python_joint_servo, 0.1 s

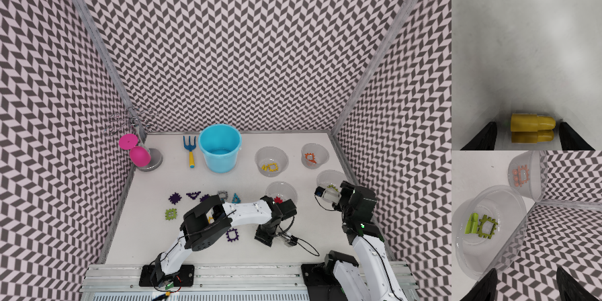R joints -17 43 23 -8 3 -88, 277 -394 158, 82 -30 -48, 45 -15 88, 63. L joints -68 123 88 -50 5 52, 142 -93 13, -7 -12 -99, -86 50 0, 67. Camera -103 74 892, 63 1 -78, 0 -100 -1
right.servo_j([-0.288, 0.744, 0.397, -0.143, 0.057, -1.544])
right.gripper.move(0.063)
left.servo_j([-1.184, 2.149, 1.543, -0.875, 0.088, 0.907])
left.gripper.move(0.067)

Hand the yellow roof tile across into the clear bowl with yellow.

right.servo_j([-0.289, 0.746, 0.399, -0.152, 0.057, -1.543])
right.gripper.move(0.064)
left.servo_j([-1.184, 2.153, 1.536, -0.874, 0.093, 0.906])
left.gripper.move(0.026)
